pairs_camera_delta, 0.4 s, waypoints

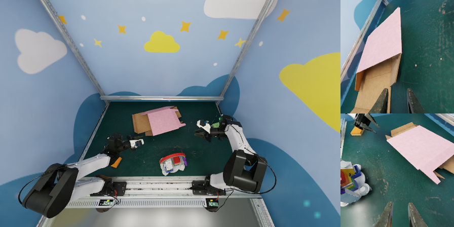R 175 129 700, -82 13 56, 30 -73 61, 20. L -206 181 761, 69 -20 69, 25 97 3, 26. Camera 800, 2 -63 -78

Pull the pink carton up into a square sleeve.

R: position x=+0 y=+0 z=+0 rotation rx=+0.1 ry=+0.1 rz=-0.1 grip=+1 | L: position x=-22 y=-12 z=+41 rotation rx=+11.8 ry=+0.0 rz=+4.1
